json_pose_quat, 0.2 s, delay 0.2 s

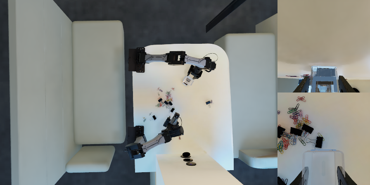R 247 -142 99, 25 53 -81, 91 -41 1, 47. L 395 182 29, -29 -48 -83, 87 -50 -1, 47. Camera -43 46 2005, 2 0 -100, 100 1 2
{"right": {"position": [0.247, -0.142, 0.099], "rotation": [0.161, -0.798, -0.519, -0.260], "gripper": 0.047}, "left": {"position": [0.395, 0.182, 0.029], "rotation": [0.142, 0.826, 0.482, -0.256], "gripper": 0.047}}

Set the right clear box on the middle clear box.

{"right": {"position": [0.301, -0.033, 0.160], "rotation": [0.166, -0.797, -0.516, -0.266], "gripper": 0.043}, "left": {"rotation": [0.142, 0.826, 0.482, -0.255], "gripper": 0.044}}
